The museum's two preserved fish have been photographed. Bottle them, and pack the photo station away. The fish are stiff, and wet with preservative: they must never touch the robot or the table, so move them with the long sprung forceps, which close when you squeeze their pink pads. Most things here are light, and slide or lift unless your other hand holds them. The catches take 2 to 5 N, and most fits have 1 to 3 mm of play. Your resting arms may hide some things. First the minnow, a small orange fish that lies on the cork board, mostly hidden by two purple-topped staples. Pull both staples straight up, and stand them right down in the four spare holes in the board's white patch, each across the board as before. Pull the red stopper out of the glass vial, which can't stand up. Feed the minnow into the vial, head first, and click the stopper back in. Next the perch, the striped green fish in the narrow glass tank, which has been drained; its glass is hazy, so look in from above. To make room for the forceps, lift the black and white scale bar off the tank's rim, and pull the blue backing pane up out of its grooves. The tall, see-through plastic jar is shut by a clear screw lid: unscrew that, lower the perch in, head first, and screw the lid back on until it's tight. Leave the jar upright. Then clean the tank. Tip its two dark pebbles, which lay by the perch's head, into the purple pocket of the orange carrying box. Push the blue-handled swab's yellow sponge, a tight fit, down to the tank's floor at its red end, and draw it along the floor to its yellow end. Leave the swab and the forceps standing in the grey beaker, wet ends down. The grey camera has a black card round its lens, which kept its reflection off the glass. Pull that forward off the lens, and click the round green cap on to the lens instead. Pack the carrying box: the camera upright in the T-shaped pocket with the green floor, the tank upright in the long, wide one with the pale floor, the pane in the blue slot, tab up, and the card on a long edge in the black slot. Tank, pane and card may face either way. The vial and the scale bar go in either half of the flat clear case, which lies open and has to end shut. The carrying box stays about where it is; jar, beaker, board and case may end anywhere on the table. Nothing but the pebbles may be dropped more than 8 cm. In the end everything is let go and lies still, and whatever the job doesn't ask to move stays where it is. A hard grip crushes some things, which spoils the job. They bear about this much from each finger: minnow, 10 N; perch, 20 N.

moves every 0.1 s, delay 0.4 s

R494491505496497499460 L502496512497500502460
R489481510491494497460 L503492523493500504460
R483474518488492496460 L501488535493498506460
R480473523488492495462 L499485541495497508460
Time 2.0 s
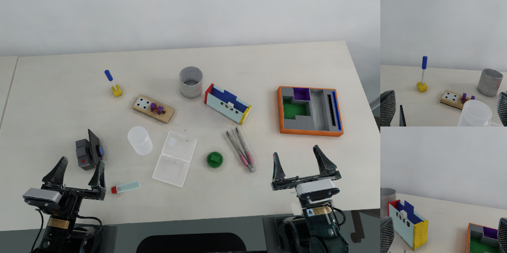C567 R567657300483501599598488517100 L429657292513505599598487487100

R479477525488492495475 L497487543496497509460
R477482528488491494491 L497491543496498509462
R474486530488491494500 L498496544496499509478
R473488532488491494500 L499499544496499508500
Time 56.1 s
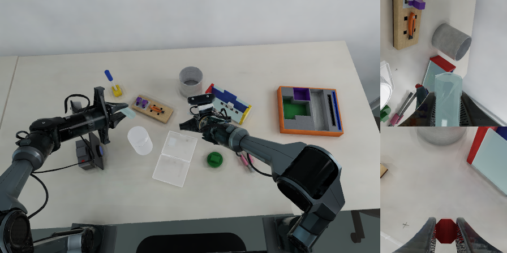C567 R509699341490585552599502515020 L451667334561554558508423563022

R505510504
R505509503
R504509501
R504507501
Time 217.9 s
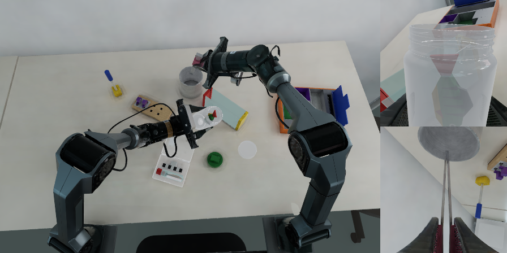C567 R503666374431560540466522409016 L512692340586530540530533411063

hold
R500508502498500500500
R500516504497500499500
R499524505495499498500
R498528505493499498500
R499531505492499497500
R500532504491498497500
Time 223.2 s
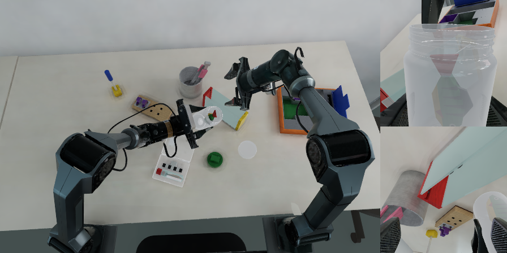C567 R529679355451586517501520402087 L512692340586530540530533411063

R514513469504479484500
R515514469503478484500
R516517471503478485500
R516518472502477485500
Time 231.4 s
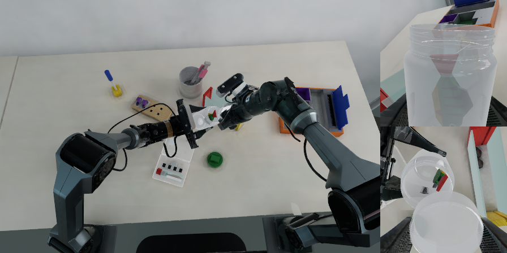C567 R526672332466592520572512568062 L512692340586530540530533411063

R489499503502496502490
R490499504502498502490
R491500504502499502490
R491502505502500502490
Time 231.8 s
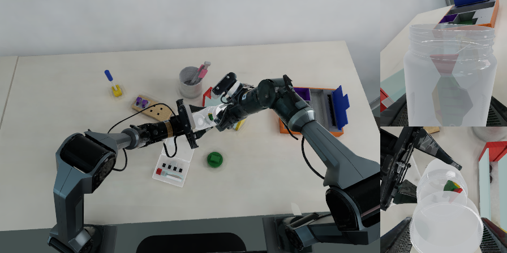C567 R522671332461590519563511577062 L512692340587530540530533411063

R492502504
R493500502
R495499501
R495498500
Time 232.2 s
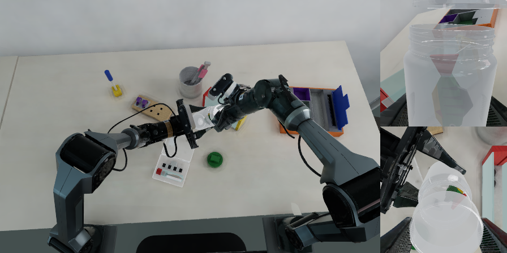C567 R520673333461590519561511578062 L512692340587530540530533411063

R496497500
R496497500
R496498500
R497498501
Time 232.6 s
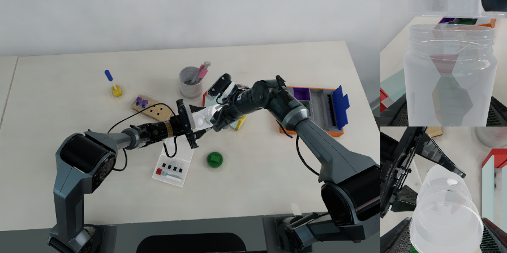C567 R519674334460590519562510578062 L512692340587530540530533411063

R499498501
hold
hold
R497504503
R495508505
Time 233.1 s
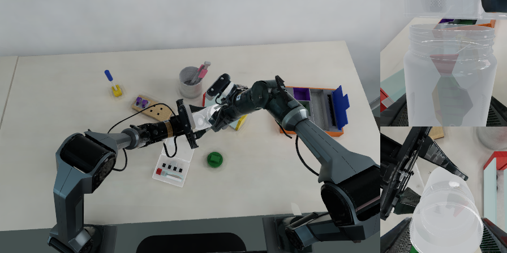C567 R519673334459589520561511578062 L512692340587530540530533411063

R495508504
R496509503
R496509502
R495509502
R496508502
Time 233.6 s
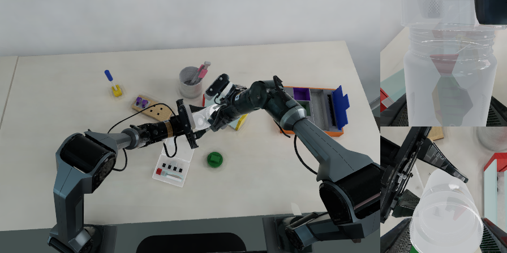C567 R518675334459589520562511578062 L512692340586530540530533411063

R496508502
R496510501
R497511501
R498509500495511503490 L503498499
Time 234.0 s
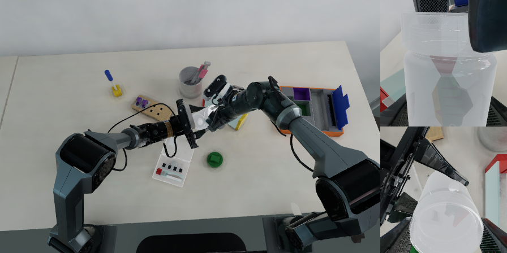C567 R516677335459589520561511578062 L512692340586530540530533411063

R498508499490521505490 L503496499
R498506499485530508490 L503495499
R498506499484534509490 L503495499
R498506499483534509490 L503495499
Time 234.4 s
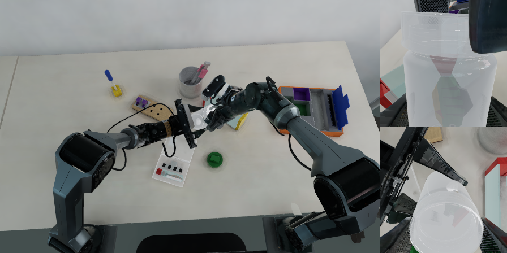C567 R516678336459589521562510578062 L511693341585532541531533411063

R499506499483535509490 L503495499
R499505499484534509490 L503496499
R499504499484533509490 L502497500
R500504500481541510490
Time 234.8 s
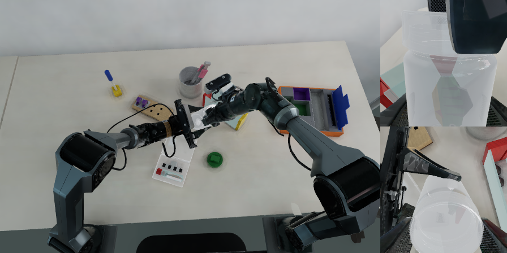C567 R516679336459589521580524554062 L510694341585532541531533411063

R500504500477550513490
R499504499474557515490
R499504499473558515490
R500504499477548512490
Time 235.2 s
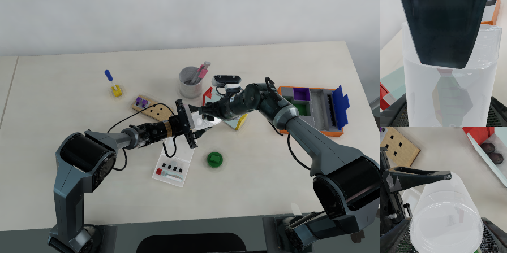C567 R516679336459589521591538515062 L511693340586531541530533411063

R500504499482537510490
R500504499486529507490
R500504499487526507490
R500504499487526507490
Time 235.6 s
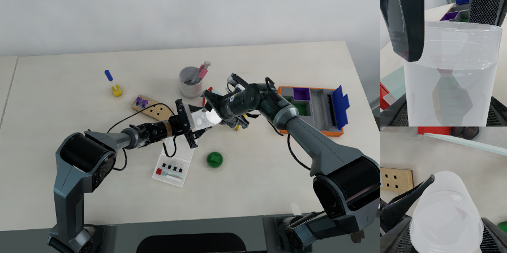C567 R516679336460589522575546452062 L511693340586531541530533411063

R500504499488526507490
R500504499487527506490
R500504500487527506490
R500504499487527507490
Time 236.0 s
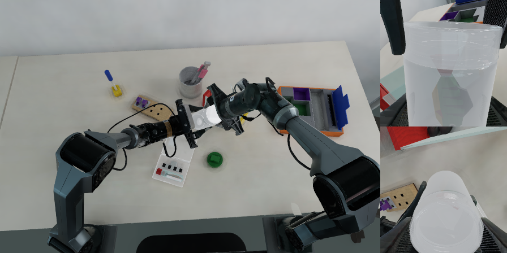C567 R516679335460589521551541424062 L511693340586531540530533411063

R500504500488526507490
R500504500488527506490
R500504500487528507490
R500500500500500500490
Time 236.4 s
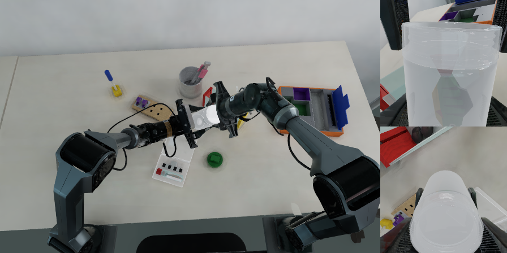C567 R516679335460589521525533409062 L511693340586531540530534411063

R500500500500500500490 L500498501
L500498501
hold
hold
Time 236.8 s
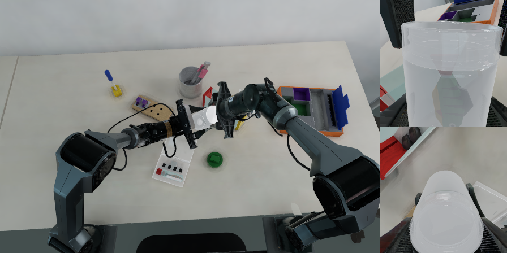C567 R516680335461590521510527404062 L511693340586531540529533410063

hold
R501501500499502500525
R500501500499502500525
R500501500499502500520
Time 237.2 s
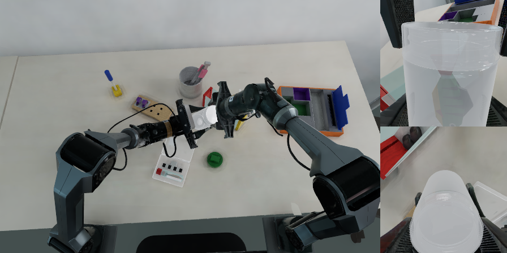C567 R516679335461590521511527404062 L511693340586531540530533411063

L496509502499499502490
L494514502498498504490
L494514502498498504490
L495513501498499504490
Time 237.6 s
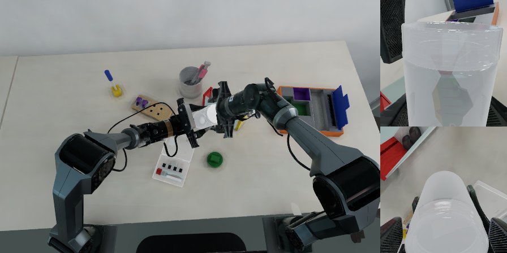C567 R515679335461590521508526404084 L513689340588527540530534411063

L496512500498499503490
L497508499
R504492498 L498505499
R508484496 L499502500
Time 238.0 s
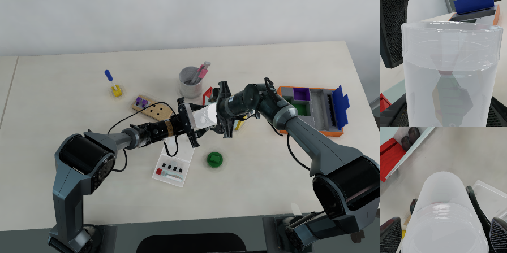C567 R515680335461590521507526404085 L513689340587527540530534411063

R512471493
R515459492
R512465494
R508479496
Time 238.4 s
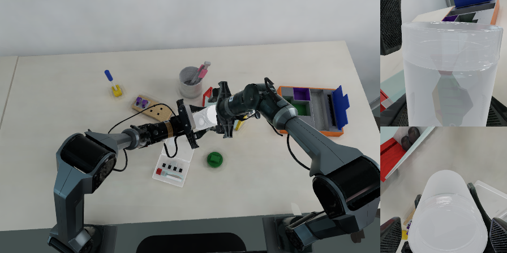C567 R516679335461590521508526404085 L512692340587530540530533411063

R504490498
R503494499 L491498509498496499490
R503494499 L482497518496491497490
R503494500 L473495526494487496490
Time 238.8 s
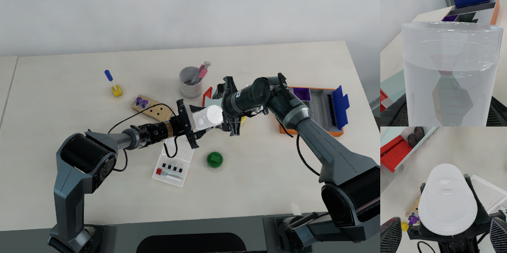C567 R518670333461590520510526404085 L512692340587530540530533411063

R503494500 L468492531494485494490
R502495500 L468490531494485493490
R501496500 L468489531496486493490
R501498500 L468489530498487493490
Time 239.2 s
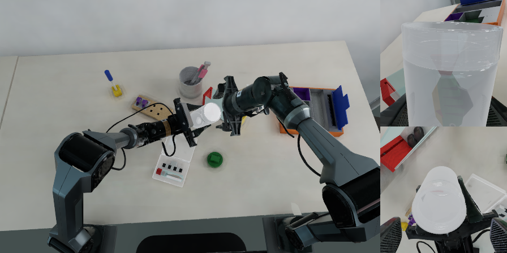C567 R519670333461590520509525404085 L509692343585530544535531412063

L468489531499488493490
L478490522500492494490
L480491523501493494490
L480491528503493494490
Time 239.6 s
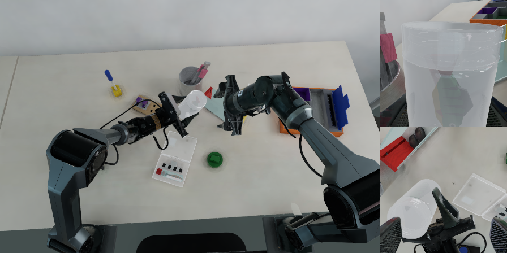C567 R519668333461590521509526404085 L497692352578529556550524417063

L477490533504492493490
L482490526503494494490
L483491528504495493490
L484492533505496493490
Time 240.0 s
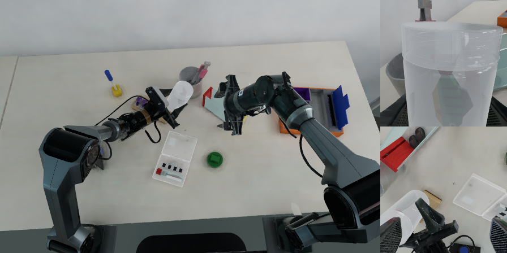C567 R520668333461590521508526404085 L488692360572527564560521423063

L483492538506496492490
L488492527504498494490
L490493528504498494490
L491493531504499493490
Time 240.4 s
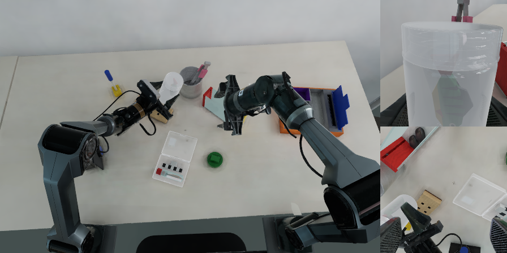C567 R520668333461590521508526404085 L480692369568523570567521428063

L490494538504498491490
L494494527503499493490
L492494528502498492490
L492495532502498490490
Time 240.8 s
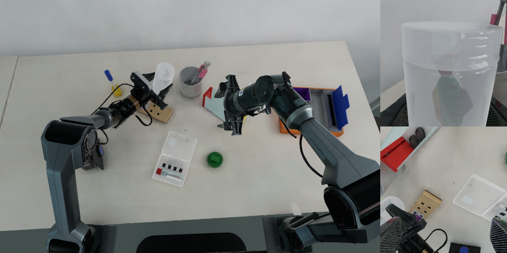C567 R519668333461590521508526404085 L474692379565517574572520433063

L490496539501497488490
L492495529501498491490
L492498525500497491490
L494501524499497491490
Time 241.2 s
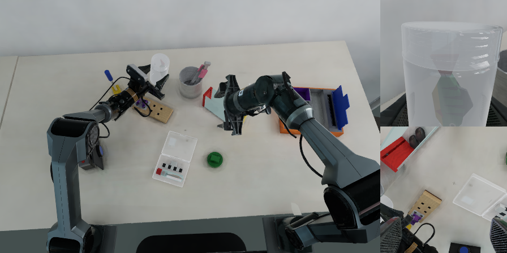C567 R519668333461590521508526404085 L470693390563511577576516437063

L494503524498497491490
L494503522498497491490
L495499515499498493490
L497500508500498496490
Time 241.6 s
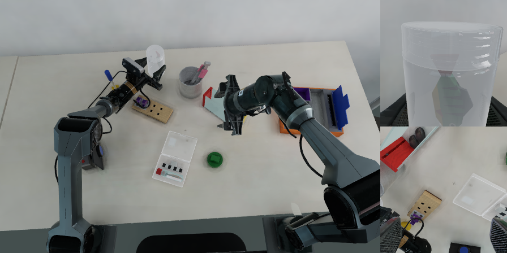C567 R519668333461590521508526404085 L466695399560504580579508440063

L499501504
L501502503
L501501503
L502500503503501499490
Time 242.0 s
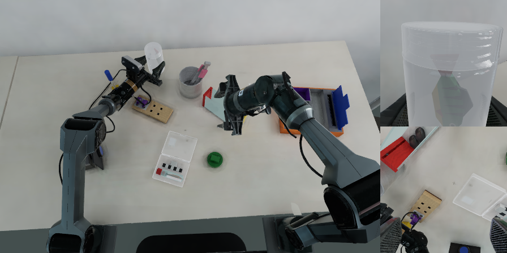C567 R520668333461590521508526404085 L464698405558502581581501442063

L502499502503501499490
L503498502503501499490
L503497501503501499490
L503496501503501499490
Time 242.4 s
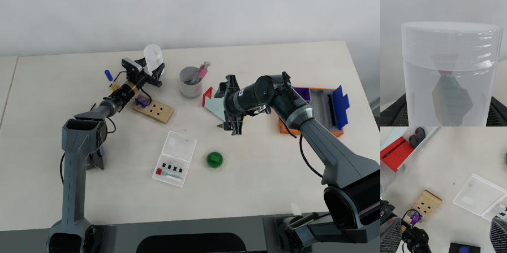C567 R520668333461590521508526404085 L464702405557503582582499443063

L502496500
L502496500502500499525
L502496500501500499525
L502496500501500499521
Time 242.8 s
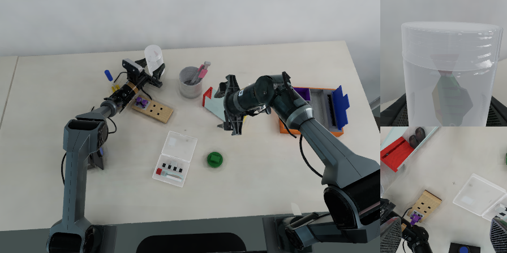C567 R520668333461590521508526404085 L464703406558502582582499442063

L501497500
L501497500
L501497500
L500498500
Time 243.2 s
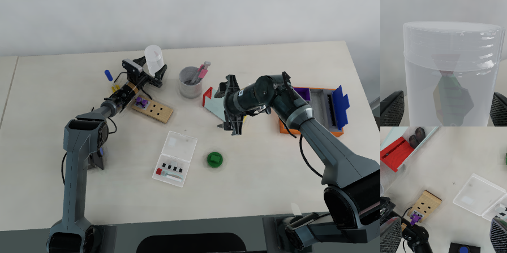C567 R520668333461590521508526404085 L464703406557501582582500443085

hold
hold
hold
hold
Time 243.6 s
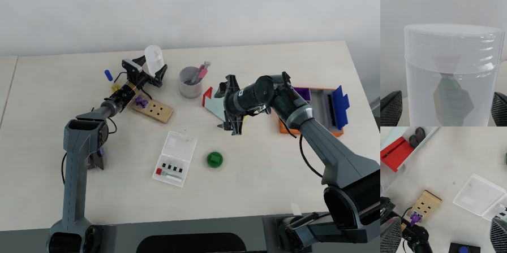C567 R520668333461590521508526404085 L464703406557500582582500443087

R513498500504500497482 L497494496
R527496501507501494482 L493489492
R539498503511501490491 L490483487
R545501505513500488500 L488478485
R539503506513500489500 L488480486
R539504507513499488500 L493487491
R540505508514498486500 L497494495
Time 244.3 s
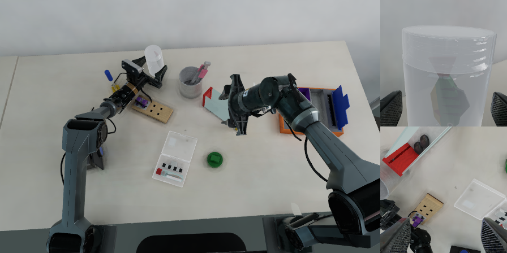C567 R524667333464590525509530405068 L463701404558501582582499442087

R533504507512498488500 L500498497
R534504508512496487500 L501500498
R537504510514495485500 L501499498
R540505511515493483500 L501499498
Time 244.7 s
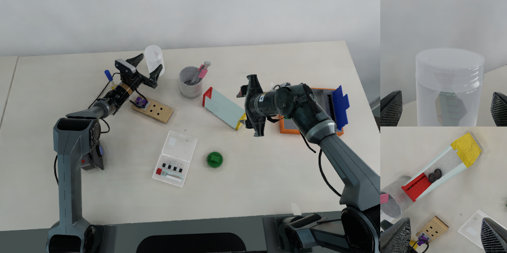C567 R538667335475589538514542410068 L460696401557499582582499443087

R540505511515492481500 L501499498
R536504510514491481500
R533503510514490481500
R529503509513488481500
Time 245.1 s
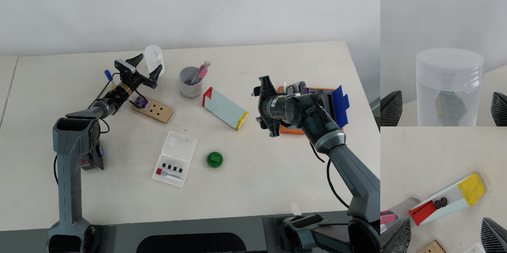C567 R550668338486586550524552418068 L460696400557500582582499443087

R526503509512487480500
R521503508511486481500
R518503508511485481500
R513504507510484482500
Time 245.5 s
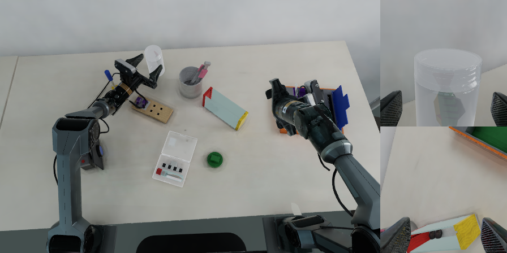C567 R562669341497579562542557429068 L460695400557500582582499443087

R509505507509483482500
R505506506508482483500
R502507505508481483500
R501508504507481484500
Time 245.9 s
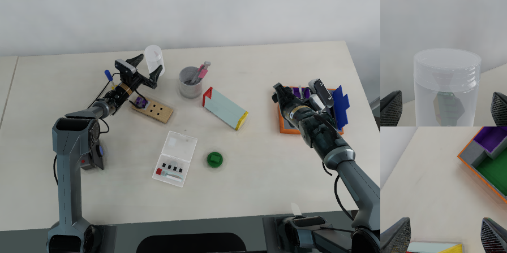C567 R570670344503570571563554444068 L460695400558500582582499442087

R500509504507481484500
R500510505507482483500
R500511505506482483500
R498511504506481483500
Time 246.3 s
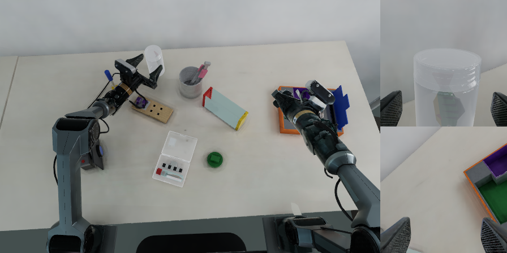C567 R573671345501563578581545462068 L460695400558500582582499442087

R496512504506481483500
R491513503506480485500
R487515501506479486500
R483516499505478488500
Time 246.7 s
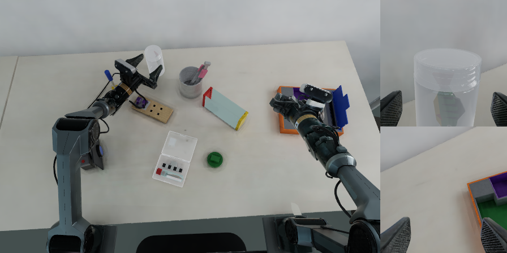C567 R574673347497556583594531482068 L460695400558500582582499442087

R480517498505477488500
R478518496504477490500
R476519495504476492500
R473520492504476495500
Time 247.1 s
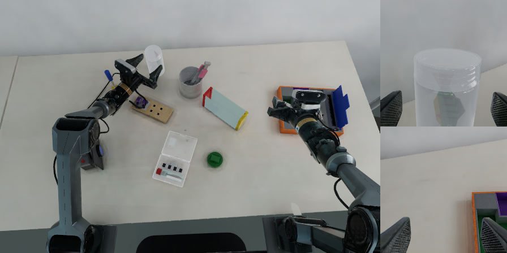C567 R573676348489551585599514504068 L460695400558500582582499442087

R471521490503475496500
R469521487503474498500
R468521486503474500500
R467520484502475502500
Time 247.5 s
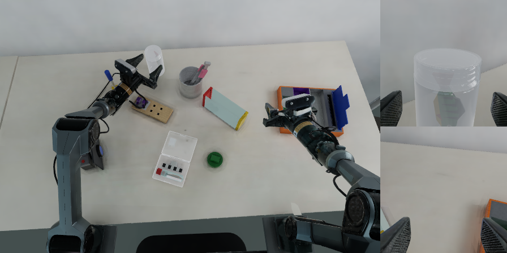C567 R567680347474548584596501529068 L460695400558500582582499442087

R470518484501478503500
R476515487501482504500
R480512491501487504500
R483510495500490504500
